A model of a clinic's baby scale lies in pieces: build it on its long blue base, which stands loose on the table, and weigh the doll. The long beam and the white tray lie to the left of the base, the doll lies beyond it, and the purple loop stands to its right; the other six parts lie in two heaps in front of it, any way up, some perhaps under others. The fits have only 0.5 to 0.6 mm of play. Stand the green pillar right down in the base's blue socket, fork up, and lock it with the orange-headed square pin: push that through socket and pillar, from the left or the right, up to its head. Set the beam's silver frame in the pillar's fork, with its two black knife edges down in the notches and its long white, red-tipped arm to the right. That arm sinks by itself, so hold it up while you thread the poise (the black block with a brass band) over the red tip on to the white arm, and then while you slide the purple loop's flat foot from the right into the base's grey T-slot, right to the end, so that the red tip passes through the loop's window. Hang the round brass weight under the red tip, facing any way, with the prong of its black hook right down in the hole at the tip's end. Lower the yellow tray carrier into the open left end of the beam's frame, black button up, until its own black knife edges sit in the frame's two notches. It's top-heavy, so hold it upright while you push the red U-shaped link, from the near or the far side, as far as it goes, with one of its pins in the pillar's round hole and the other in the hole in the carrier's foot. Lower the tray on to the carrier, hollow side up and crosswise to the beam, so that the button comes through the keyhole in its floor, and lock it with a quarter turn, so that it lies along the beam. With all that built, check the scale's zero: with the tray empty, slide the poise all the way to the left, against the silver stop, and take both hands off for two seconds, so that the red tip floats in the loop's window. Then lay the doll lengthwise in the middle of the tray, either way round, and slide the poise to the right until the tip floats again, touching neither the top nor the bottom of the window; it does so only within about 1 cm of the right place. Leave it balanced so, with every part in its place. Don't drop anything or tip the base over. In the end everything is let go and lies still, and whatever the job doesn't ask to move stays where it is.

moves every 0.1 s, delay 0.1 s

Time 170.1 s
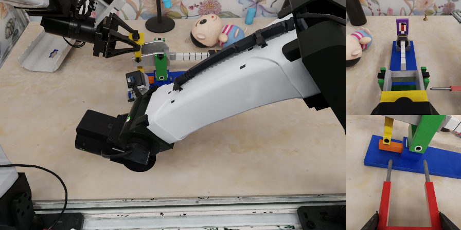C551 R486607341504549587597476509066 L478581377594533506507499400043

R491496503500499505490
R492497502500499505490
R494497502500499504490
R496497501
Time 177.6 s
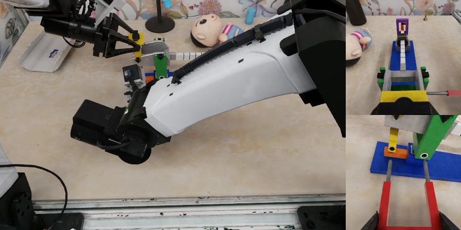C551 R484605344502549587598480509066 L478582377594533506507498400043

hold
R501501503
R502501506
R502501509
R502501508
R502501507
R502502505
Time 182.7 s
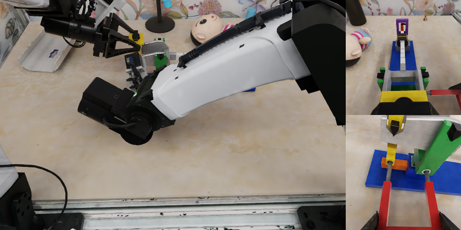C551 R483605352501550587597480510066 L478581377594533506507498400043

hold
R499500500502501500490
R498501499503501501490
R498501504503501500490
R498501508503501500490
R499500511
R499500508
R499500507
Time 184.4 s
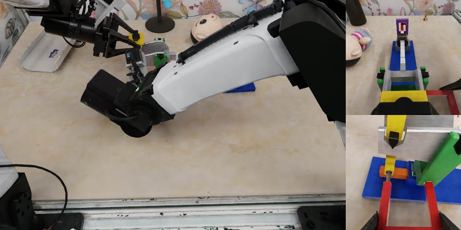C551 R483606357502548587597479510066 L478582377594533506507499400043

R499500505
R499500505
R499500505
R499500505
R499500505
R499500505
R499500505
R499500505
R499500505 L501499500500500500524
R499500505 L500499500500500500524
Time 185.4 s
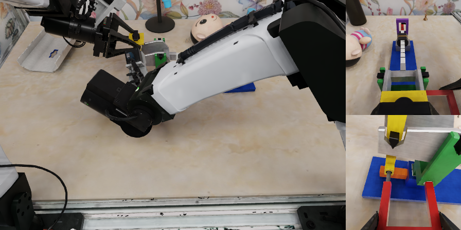C551 R483606357502548587597479510066 L478582377594533506507498400048

R499500505 L500499500500500499518
R499500505 L500498501
R499500505 L501497501
R499500505 L502497501
R499500505 L502496502
R499500505 L501497502
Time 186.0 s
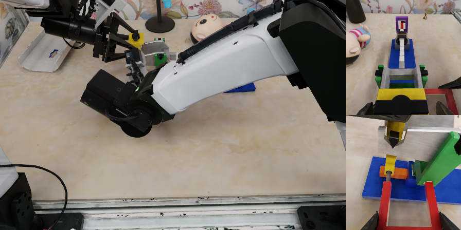C551 R483606357502548587597479510066 L478582377594534506507497400066

R499500505 L500497501
R499500505 L501497500
R499500505 L501497500
R499499505 L501498500
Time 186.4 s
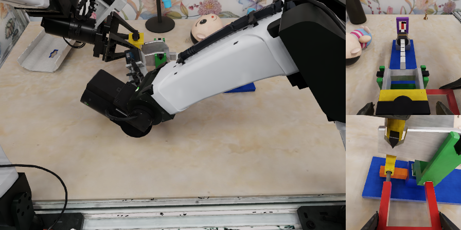C551 R483606357502548587597479510066 L478582377594533506507498400066

R499500505
R499500505
R499500505
R499500505
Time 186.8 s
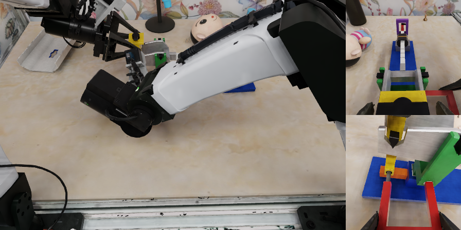C551 R483606357502548587597479510066 L478582377594533506507498400066

R499500505
R499500505
R499500505
R499500503500501501519
R500500501500500500519
R500500500500500500514
R498505493
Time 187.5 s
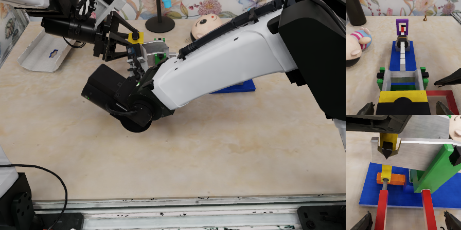C551 R484604361504547588598480506084 L478582377594533506507498400066

R495501480498497498500 L486495499
R494497470497496498500 L472490498
R493493462497496498500 L459485498
R493493464497496499500 L465490497
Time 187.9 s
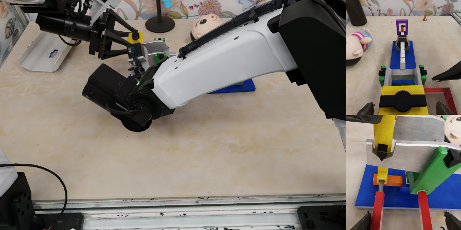C551 R484604358505547588597477507084 L472578378594533508508500400066

R497481466497497501500 L471490492496499501500
R502471468498498502500 L478488489494498502500
R510468475498498504500 L475489495492492505500
R515470479499497505500 L469494500491487508500
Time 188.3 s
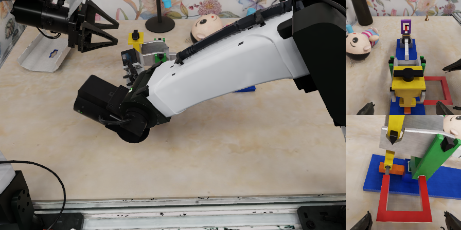C551 R484599352503547588597476509084 L464575378594533510511499401066

R528480488498495505500 L468500501490484510500
R538490493498493504500 L471501501490483512500
R536495496497491505500 L476504502491484511500
R531494501497489507500 L477506505492485511500
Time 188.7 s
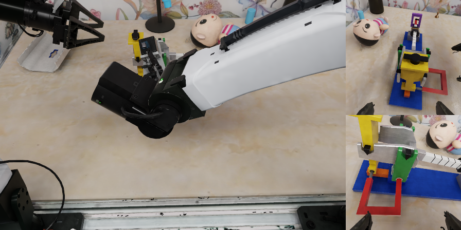C551 R499593352501546589597479510084 L455574379588542521527489404066

R525494502497487509500 L476508506492485511500
R525497502497486509500 L475508506492484511500
R512498498497487508500 L480506503494487510500
R511499499497486508500 L480504503495487510500
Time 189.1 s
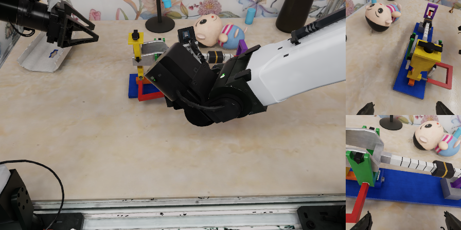C551 R511591356496545589598483513084 L451577380583549527539484409066

R513500500497485508500 L478504505495487510500
R523502500496484508500 L475506505494485511500
R514499499497486508500 L479505504496487509500
R509498499498484509500 L479505503495487510500
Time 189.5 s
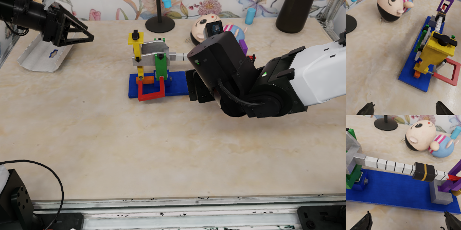C551 R523591360491546588598487517084 L446579382577556532549481415066

R510500500498482509500 L478504504495486510500
R519503501497482508500 L474505505495485511500
R510500499498484507500 L478503504497487510500
R503499499499482508500 L475504505495485511500
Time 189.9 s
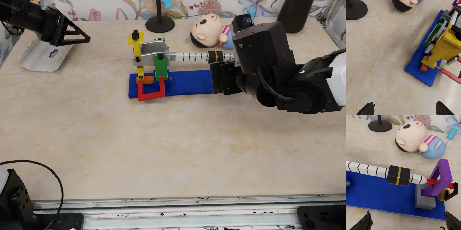C551 R535590365485546588598492521084 L442580383569562536559480422066

R504502501499480508500 L472505506494483512500
R505505500498482508500 L473504505495484511500
R495504501499484507500 L469504507494482513500
R479505501499483507500 L466504509494480514500
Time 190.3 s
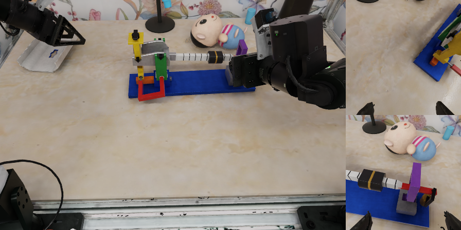C551 R543591369480545587597495525084 L437584384560570538570478432066

R475505497499485506500 L463504510492477516500
R479506495499488505500 L461503513492476517500
R480499492500489505500 L459504514492475517500
R481498492500490505500 L459508512491475517500
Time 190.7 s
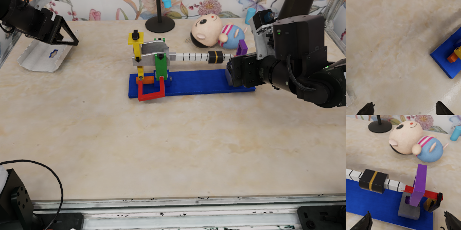C551 R541592370474545585595496531084 L428585387541581543585483451066

R482500491499491504500 L459515510488474516500
R483500491499492504500 L459518509487474516500
R486501492499493504500 L462519509487476516500
R489501493499494503500 L466517507489478515500
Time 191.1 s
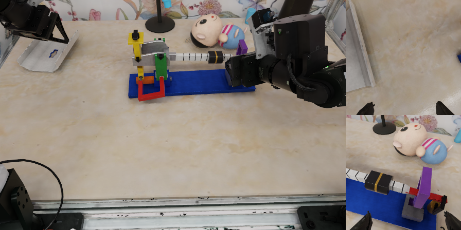C551 R539592370470545584594498534084 L419589390524588541595488470066

R492501494499496502500 L469515505491481513500
R495501495 L477510503493487510500
R498500497 L483510503495491508500
L487509504497494507500
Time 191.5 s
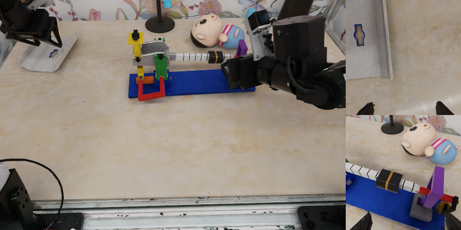C551 R537592368466545583592499538084 L413593391513592537598493484066

R502500500 L490510504498495506500
R502500501 L491511505498496506500
L491511506499496506500
L491511507499497506500
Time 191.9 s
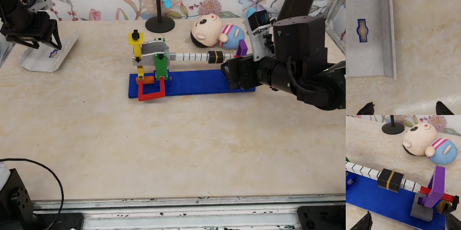C551 R537592368466545583592499538084 L413595391510593534599494487066

L491510507500497506500
L492507506500498506500
L493505506500498505500
L493504504500498505500
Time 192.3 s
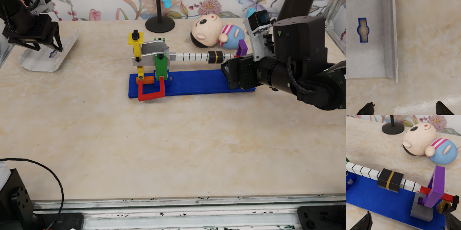C551 R537592368466545583592500538084 L412597392509594534599495488066

L493504504500498505500
L493503504500498505500
L493503504500499505500
L494503504500499504500
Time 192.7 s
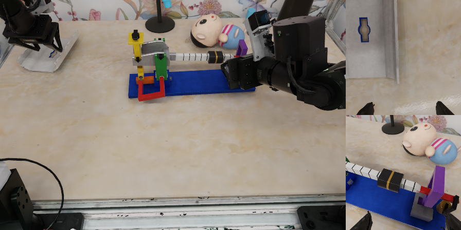C551 R537592368466545583592500538084 L412598392507594534599496489066

L495501503
L497498503
L499497503
L500497502
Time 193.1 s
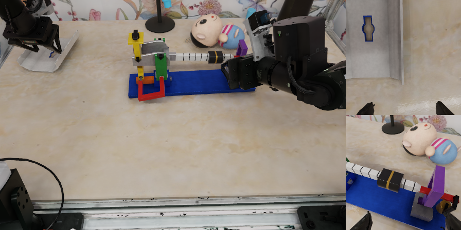C551 R537592368466545583592500538084 L410598393505594534599499490066

hold
hold
hold
R500499500501500500460 L502512504501500499460
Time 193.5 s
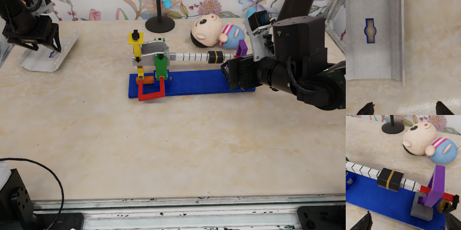C551 R537592368466545582592500538084 L410598393504594534599499490066

R500499500501500500460 L502522509501500499460
R500499500500500500460 L503529510500500499476
R500500500500500501460 L504529505
R500499500500500501465 L503526502
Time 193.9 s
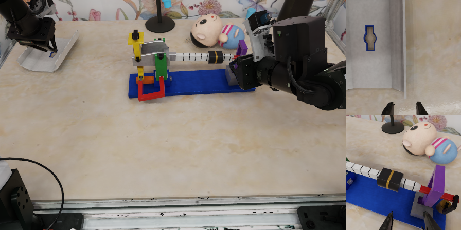C551 R537592368466545582592500538014 L410603397504593535599499489024

R499499500501500500487 L502521502
L502519502
L502520500
L502520498
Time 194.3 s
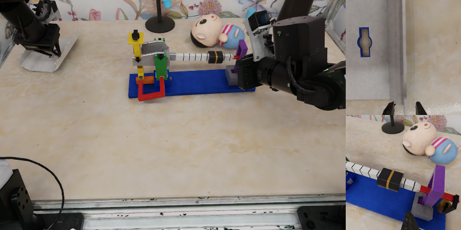C551 R537592368466545582592500538000 L411607399504593536599499490024

L502518498
L502518498
L502518498
L502516497
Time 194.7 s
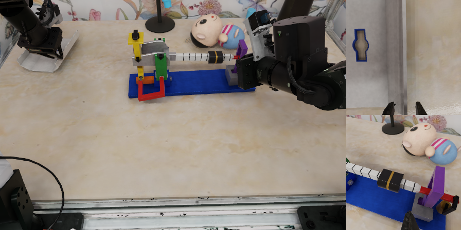C551 R537592368466545583592500538000 L411610400504593536599499490024

L502513495
L501511494
R501502499 L502510493
R501502499 L502510493
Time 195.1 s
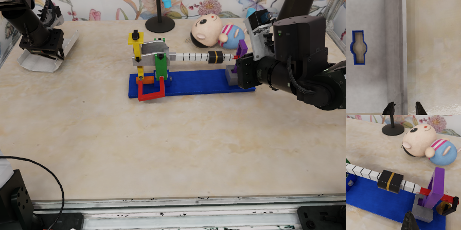C551 R537592368466544583592500538000 L411611401504593537599499490024

R501502499 L501510493
L501508494
L501505497
L501503498
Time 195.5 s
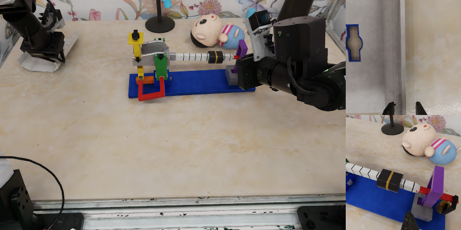C551 R537592368466544583593500538000 L411613399505594535599499490024

hold
hold
hold
hold
L500500500500501500476
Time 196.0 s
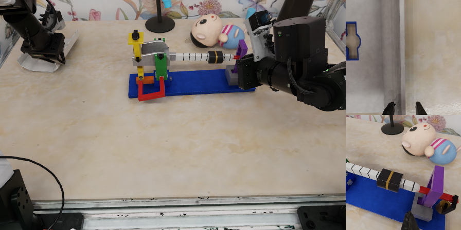C551 R537592368466544583593500538000 L411613399505594534599499490016

L500500500500500500476
L500500500500501500492
hold
hold
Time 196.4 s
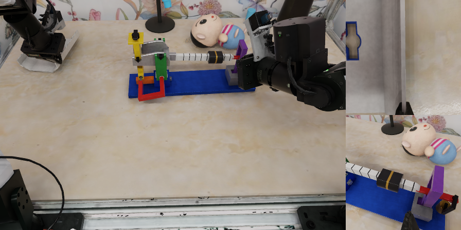C551 R537592368466544583593500538000 L411613399505594534599499490003

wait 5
L502483499
L503466497
L512454493500499500498
L520445490
L536437485504497501498
L546428482506495502498
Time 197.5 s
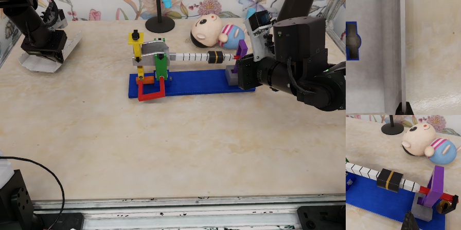C551 R537592368466544583593500538000 L417608395507596528599496488003

L532439487507494502498
L526450486506493502498
L520463484503492502498
L522466481502491502498
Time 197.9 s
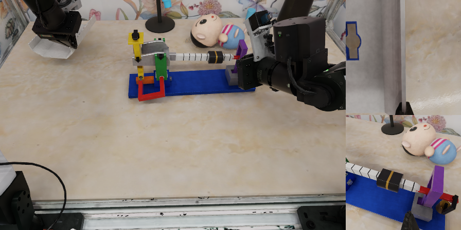C551 R537592368466544583593500538000 L431595392507595532599496489003

L519466483503492502498
L523462483505493502498
L523461483505492502498
L526460482505492502497
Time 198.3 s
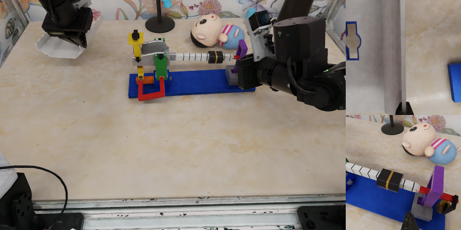C551 R537592368466544583593500538000 L441590387507595530600496491003

L519464485505492502498
L520462486506492502498
L520458487507491502498
L524454486508491502498
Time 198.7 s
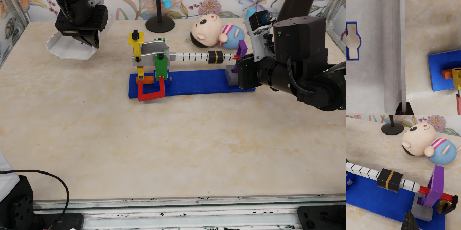C551 R537592368466544583593500538000 L450587381505596527600497493003

L519455489509492502498
L520455488508492501498
L520456487508491502497
L523456485508491502498
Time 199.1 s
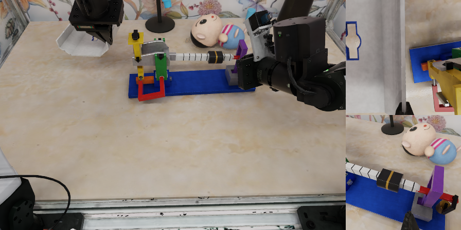C551 R537592368466544583593500538000 L462579376504596529600497496003

L517461487507492502498
L518463486506492501498
L518463485506491502498
L522463484506490502498
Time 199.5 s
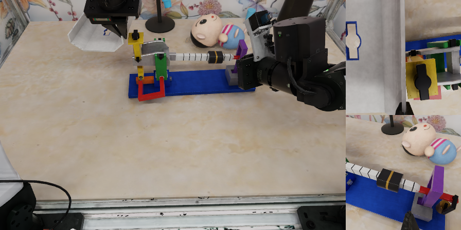C551 R537592368466544583593500538000 L471573372504595530600496497003

L517471487505491503498
L517477487503491503498
L517480487503490504498
L518478487504490504498
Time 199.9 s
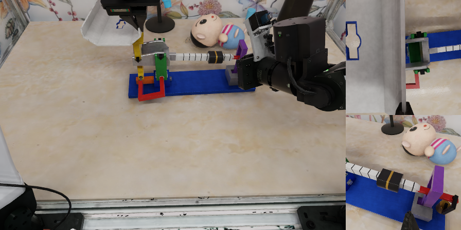C551 R537592368466544583593500538000 L482567367504595531600496500003

L516478487504492503498
L511482488504492503498
L505487492504491503498
L502490494504492504498
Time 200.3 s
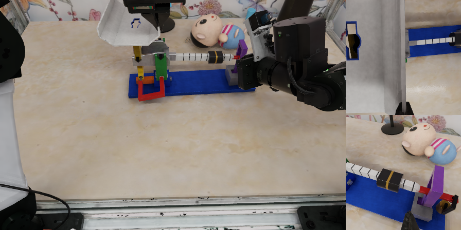C551 R537592368466544583593500538000 L491564363503595531600496502003

L498490498505493504497
L496492500505494503498
L492494502506495503498
L490497504506495503498
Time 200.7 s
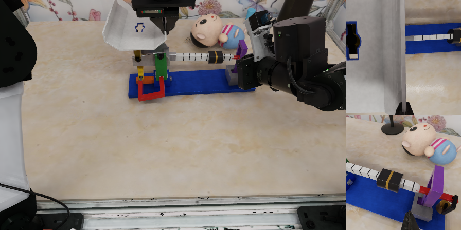C551 R537592368466544583593500538000 L493565361501595530600497505003

L491499504506496503498
L493495504507496501498
L494492505508496500498
L494490503507496500497
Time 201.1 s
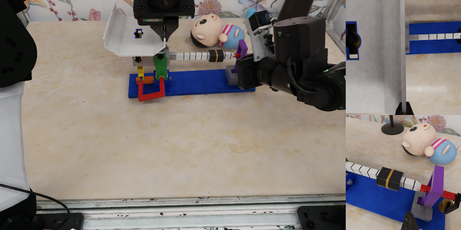C551 R537592368466544583593500538000 L493570361498596529600500506003

L493487502507497499497
L493484502507497499498
L492484501506497500498
L492484501506497500498
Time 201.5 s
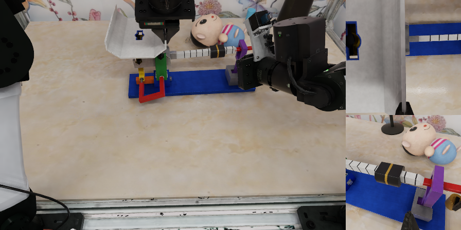C551 R537592368466544583593500538000 L493571362498595530600500506003

L492484501506497500498
L493485501505497500498
L494488500504498500498
L496493501
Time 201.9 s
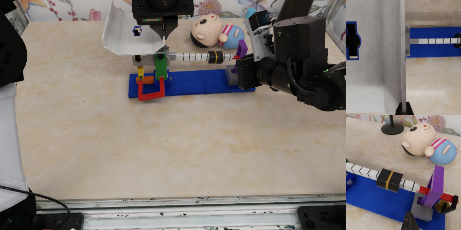C551 R537592368466544583593500538000 L492568362499594533600499508003

L497496500
L498497500
L499498500
L500498500
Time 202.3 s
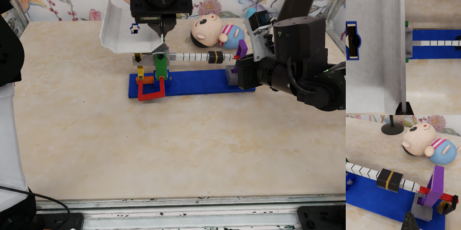C551 R537592368466544583593500538000 L491567362497594534600500509003

L500498500
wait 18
L500503500
L501506500
L501509500
L501512501
L501512501
